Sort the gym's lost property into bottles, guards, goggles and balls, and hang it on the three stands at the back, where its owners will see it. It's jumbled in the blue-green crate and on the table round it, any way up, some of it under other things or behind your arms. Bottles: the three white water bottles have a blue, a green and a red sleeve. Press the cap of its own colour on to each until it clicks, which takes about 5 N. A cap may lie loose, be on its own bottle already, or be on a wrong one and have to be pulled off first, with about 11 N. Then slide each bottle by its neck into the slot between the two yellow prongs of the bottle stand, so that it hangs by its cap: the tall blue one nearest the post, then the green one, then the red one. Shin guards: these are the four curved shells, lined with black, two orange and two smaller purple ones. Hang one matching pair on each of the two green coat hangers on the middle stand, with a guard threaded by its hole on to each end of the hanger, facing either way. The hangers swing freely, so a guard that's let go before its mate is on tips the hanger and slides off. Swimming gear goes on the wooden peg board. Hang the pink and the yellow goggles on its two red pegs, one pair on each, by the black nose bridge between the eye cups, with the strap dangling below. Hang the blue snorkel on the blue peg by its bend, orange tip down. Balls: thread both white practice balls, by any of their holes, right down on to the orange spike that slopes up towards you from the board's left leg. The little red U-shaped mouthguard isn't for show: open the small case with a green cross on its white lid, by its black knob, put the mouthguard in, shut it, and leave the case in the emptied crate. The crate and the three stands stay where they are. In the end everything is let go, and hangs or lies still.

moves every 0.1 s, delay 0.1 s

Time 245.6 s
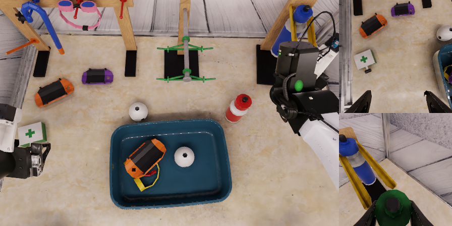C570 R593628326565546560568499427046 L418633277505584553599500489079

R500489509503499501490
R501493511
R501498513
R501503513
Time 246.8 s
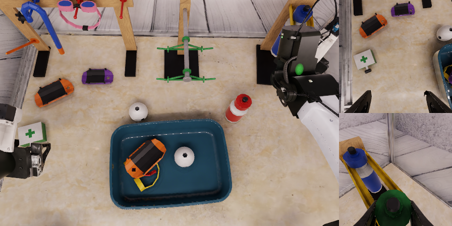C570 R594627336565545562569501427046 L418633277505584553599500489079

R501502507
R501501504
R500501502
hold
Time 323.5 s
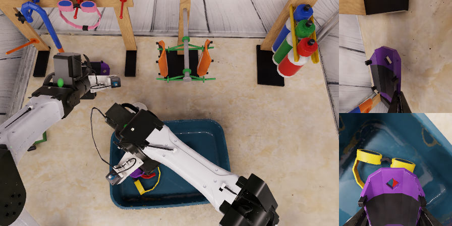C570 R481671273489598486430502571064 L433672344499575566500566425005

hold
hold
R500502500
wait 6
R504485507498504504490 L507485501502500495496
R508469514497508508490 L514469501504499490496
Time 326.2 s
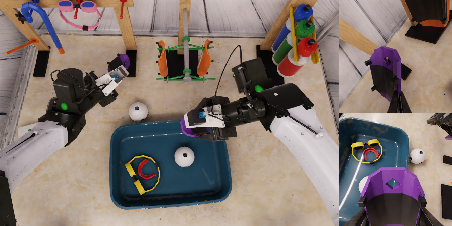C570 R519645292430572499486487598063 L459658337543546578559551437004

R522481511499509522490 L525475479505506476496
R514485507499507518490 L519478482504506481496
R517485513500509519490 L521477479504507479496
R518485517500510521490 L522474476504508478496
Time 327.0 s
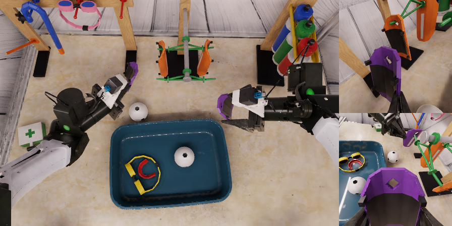C570 R538640302414547520516488598063 L472652325564526572568523431004

R512506532499507520490 L533481477502509482496
R510512529498505518490 L531485478501509485496
R513518531497506518490 L519490484501506490496
R510517529498504517490 L506496492501503494496
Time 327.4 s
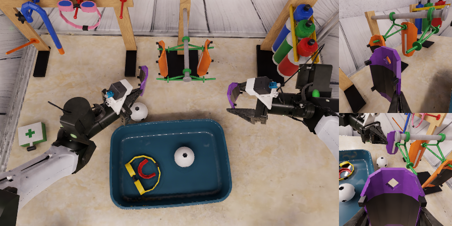C570 R542641310410534528527492596063 L481646319573515566565512425004

R506513523499502515490 L499501495501501497496
R504514520499501513490 L499504495
R502514517499501512490 L499506494
R501516515499500512490 L499507494
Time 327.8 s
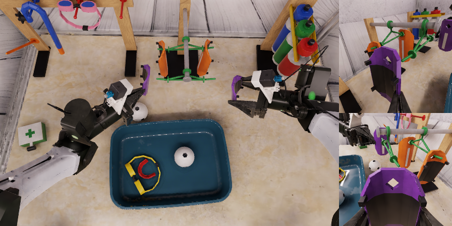C570 R545645317409525532532497595063 L483644318574512566565510425004

R501514510499500509490 L499507496
R498511507500499507490 L499503498
R495508505501498506490 L499502500
R492509504500498505490 L499503500
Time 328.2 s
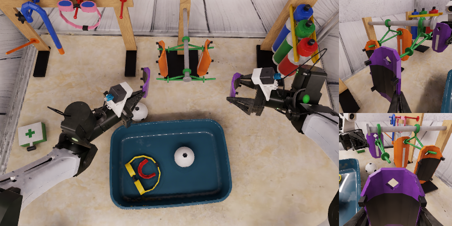C570 R545648321408519534535501594063 L483645317575511565564510424004

R492514502499498505490 L499503501
R491516501498497505490 L499502500
R489515501499497504490
R489514500499497504490
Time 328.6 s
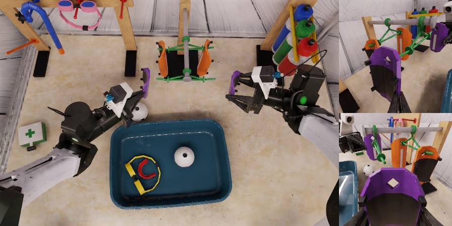C570 R544649323408517535535502593063 L483646317575512565564510424004

R491512498500497503490
R494511498500498503490
R496511498500498502490
R496511497500497502490
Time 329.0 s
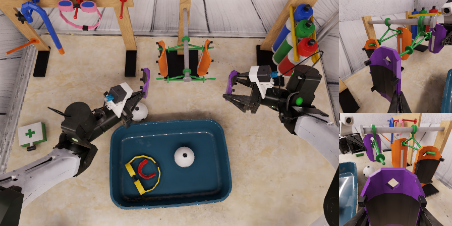C570 R543649323407515534535503594063 L482646317575512565564510424004

R496511497500497502490
R496512497500497502490
R496510497
R497505497
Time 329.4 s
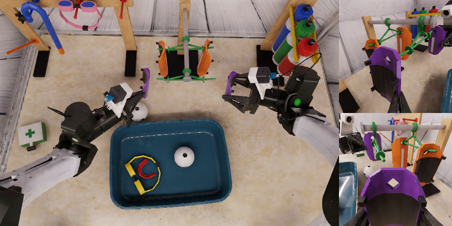C570 R542651323407514533534504594063 L482646317575512565564510424004

R498500499
R500498500
hold
hold
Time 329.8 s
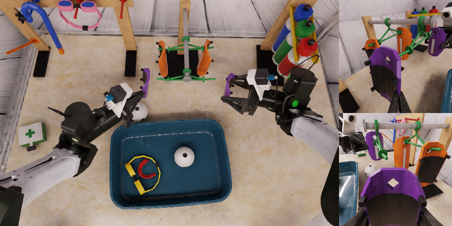C570 R542652322406513532532503595063 L482646317575512565564510424005

hold
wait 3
R496496501499500501490 L504500503500499500496
R492492502499499501490 L507501504500498501496
R490490502500498502490 L510502505500497501496
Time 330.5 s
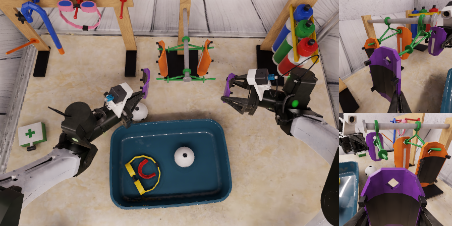C570 R541652322406513532532504595063 L482646317575512565564510424005

R491490502 L509501506
R492490504 L508500505
R493491505502499501490 L506500505
R491491505 L505500505
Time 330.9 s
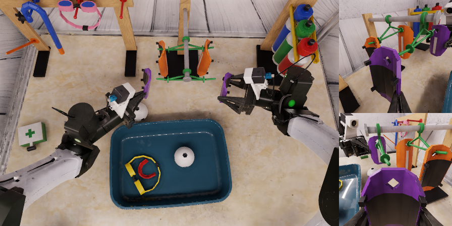C570 R539651322405512530530506595063 L483647317573513567566510426005

R491491506503499501490 L505499505
R491491507503499501490 L505500504
R494492507503500501490 L503501502
R497492507 L502502500
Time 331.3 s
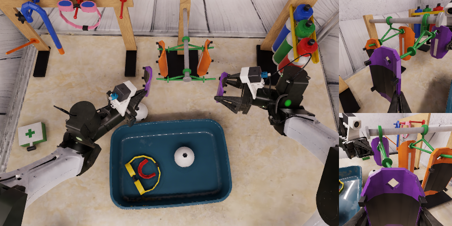C570 R536650322405511528529506596063 L484646319573513567567510426004

R499493506503501500490
R499494506
R499494506
R499494506
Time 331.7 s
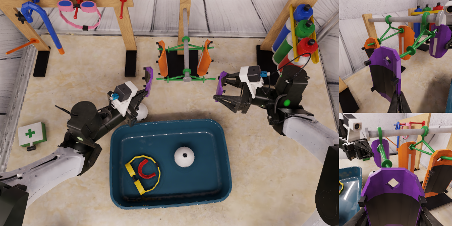C570 R535650322404510528528506596063 L484647319573513567566510426004

R500495505
R500497504
R500500503
R500500502
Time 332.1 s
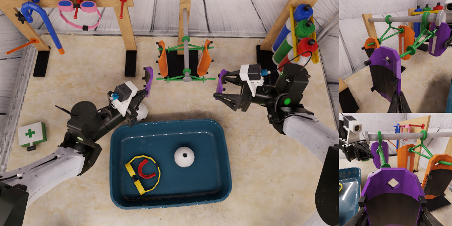C570 R535648323404510528529504596063 L484647319573513567566510426004

hold
hold
hold
hold
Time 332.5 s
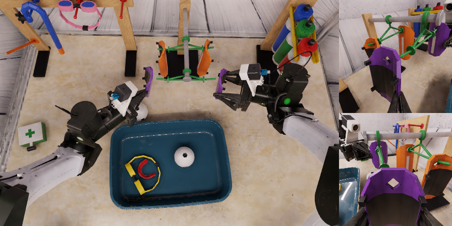C570 R535648324405510529529504596063 L484647319573513567566510426005

R496500498500499500490 L503500498
R493500497500498501490 L505500497500501500496
R489500495500497501490 L508500496500502500496
R488500495500497500490 L508500495501502500496
R489502496 L508499495501502500496
R490502497 L508499495501502500496
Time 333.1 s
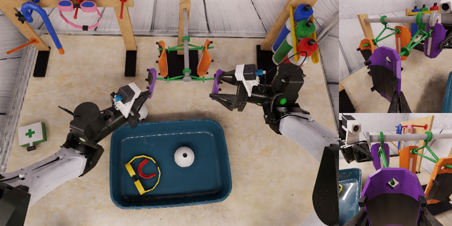C570 R532648323404509526527504596063 L487647317574513566565510425004

R490502499 L508499498
R491502499500500501490 L508500500
R493503500 L506500502
R496504500 L506499502
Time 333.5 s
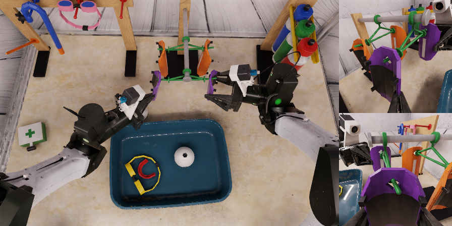C570 R528648323404509525525503597063 L490648316576514564563510423004

R499506499 L507497503
R500506498 L507497503501499499496
R500506498 L505498503
R500506497 L502500502
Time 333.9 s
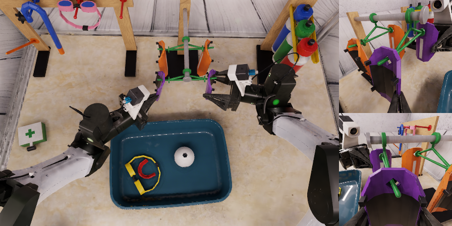C570 R527648323404509525526503597063 L492649316576514564563510423005

R500506497 L500499502
R500506497 L500498502
R501506497 L500496501
R501506497 L500496501
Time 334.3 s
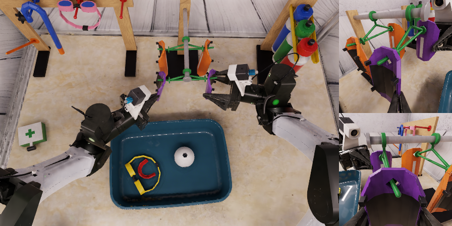C570 R527648323404508526526502597063 L493650316575515564563510423005

R500505497 L500496501
R500503498 L500496501
R500502499 L500497501
hold
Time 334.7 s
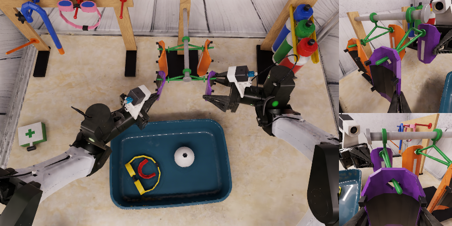C570 R527649323404509526526504596063 L493649317575514565564511424004

hold
hold
hold
hold
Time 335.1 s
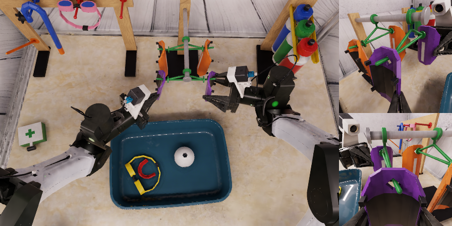C570 R527650323404509526526504596063 L493649317575513565564511424005

hold
R500499500500500500514 L500500500500500500514
R500499500500500500512 L500500500500500500512
R500499500500500500509 L500500500500500500509
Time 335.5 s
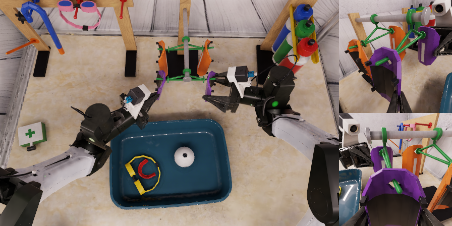C570 R527650323404509526526504596070 L493648317575513565564511424011

L500502499
L500503499
L500503499
R514498497500500500513 L492495494499499501513
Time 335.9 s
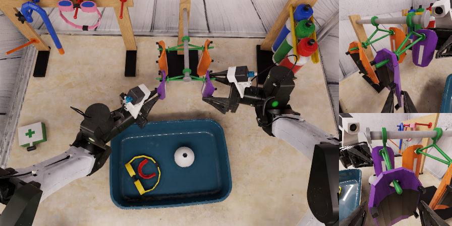C570 R527650323404509526526504596075 L493648317575512565564511424016

R528497495500501500513 L484487489499499501513
R540496490500500500507 L476478482499499501507
R549493488 L473469476
R535487488 L478477480
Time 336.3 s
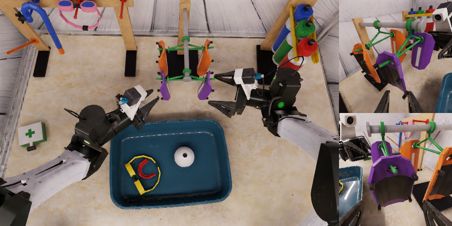C570 R535652322404510527527506596087 L489643315574512566565511425028

R528484487502499499500 L485489480491501500500
R525483488500500498500 L489503480482501500500
R526478490497505495500 L495513480475501499500
R530473492494510493500 L500516481472500498500
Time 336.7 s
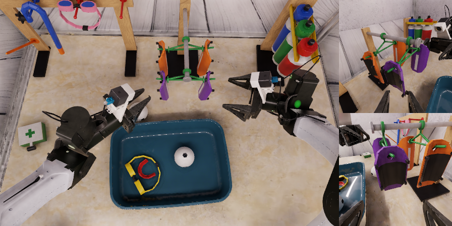C570 R544652319405512528529508595087 L485636310574513566566507425028

R527472492491513490500 L505522484469499498500
R523475492488515488500 L507523487468498498500
R520480492486517487500 L508520486469496498505
R520484490485518487500 L507519486470495498505
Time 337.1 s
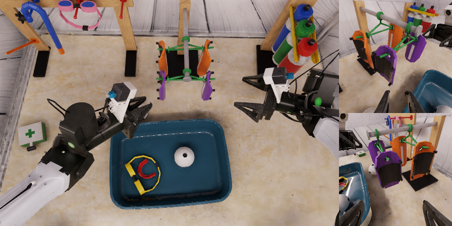C570 R551645317410522537541513590087 L487641307574529561566485426029

R521486488485520487500 L506520485470493499505
R523488486484521487500 L505520485470493499500
R524491482483522488500 L504521484470492500500
R526495479482522488500 L503523483470491501500
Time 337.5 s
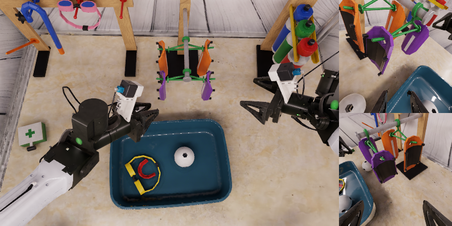C570 R555640314421538548557517580087 L490645304572543555569466436035

R527498474482522488500 L502525480470490503500
R528498472482522488500 L501528478469490504500
R528498467483523487500 L499527477469489505500
R529498465484523487500 L497527476469489506500
